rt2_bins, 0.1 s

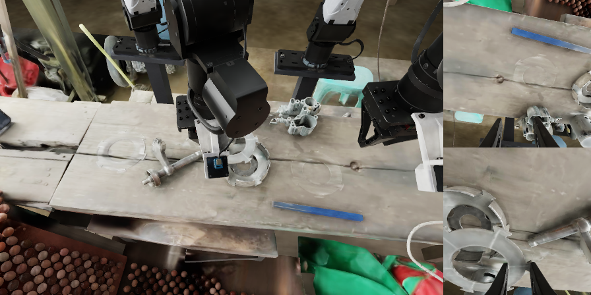R 324 -4 65, -2 -4 -100, 26 -97 3, 26. L 336 259 137, -4 1 -100, 21 -98 -1, 35. Camera 574 52 430, -54 -7 -84, -13 99 0

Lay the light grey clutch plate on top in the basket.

0 128 128 127 128 128 128 213 128 128 128 128 128 128 160
